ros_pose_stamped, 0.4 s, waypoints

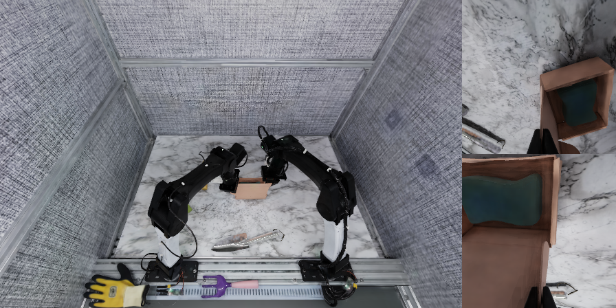R 318 -95 125, -13 16 -98, 0 -99 -16, 5. L 299 64 127, 5 -16 -99, 96 -25 9, 2. Camera -124 72 881, 64 0 -77, 0 -100 0
right_pose: {position: {x: 0.3177, y: -0.0950, z: 0.1251}, orientation: {x: -0.995, y: -0.003, z: 0.066, w: 0.081}}
right_gripper: {position: 0.0050}
left_pose: {position: {x: 0.2988, y: 0.0636, z: 0.1274}, orientation: {x: 0.789, y: 0.609, z: -0.026, w: 0.079}}
left_gripper: {position: 0.0025}

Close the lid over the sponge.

right_pose: {position: {x: 0.3173, y: -0.0932, z: 0.1273}, orientation: {x: -0.994, y: -0.006, z: 0.066, w: 0.090}}
right_gripper: {position: 0.0031}
left_pose: {position: {x: 0.2980, y: 0.0646, z: 0.1255}, orientation: {x: 0.789, y: 0.610, z: -0.031, w: 0.074}}
left_gripper: {position: 0.0010}
